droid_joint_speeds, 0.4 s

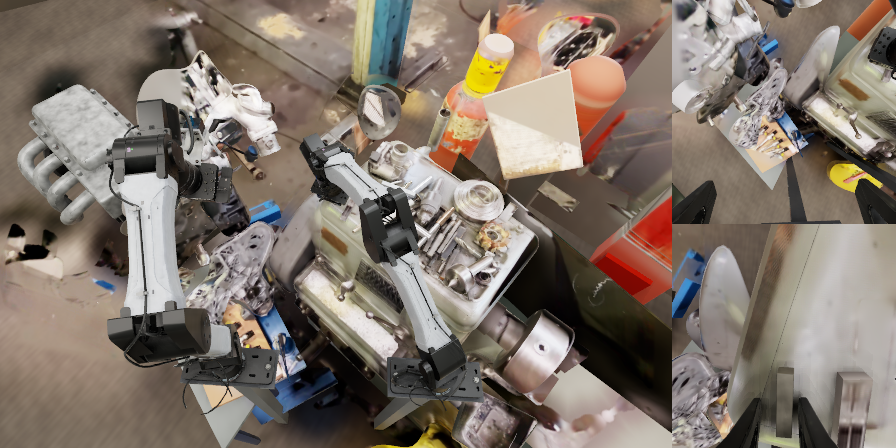R joints 32 148 130 -64 15 54, 473 18 25, 26 -13 -96, -40 -92 2, 27. L joints 13 78 97 -84 7 12, 277 273 313, 44 -2 -90, -2 -100 1, 95. Camera -177 -7 952, 52 2 -85, 6 -100 1

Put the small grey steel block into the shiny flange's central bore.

[0.03, -0.07, 0.05, -0.12, 0.02, 0.03, 1.00, 0.00, 0.00, 0.00, 0.00, 0.00, 0.00, 0.00]
